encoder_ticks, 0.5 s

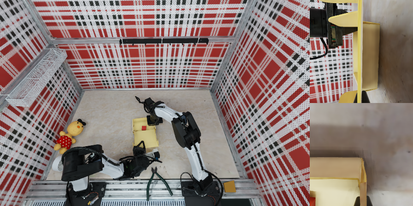R joints 33 127 99 -53 3 24, 391 -61 25, 16 5 -99, 14 -99 -3, 6. L joints -75 105 32 41 -63 58, 231 12 68, 96 -14 -25, -25 -1 -97, 2. Camera -120 -68 875, 64 0 -77, -1 -100 -1
2423,3497,3174,1448,2077,2326,6,1190,3243,2407,2519,1332,2707,2

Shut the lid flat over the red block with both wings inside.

2423,3499,3178,1445,2077,2326,24,1190,3243,2408,2523,1329,2708,0
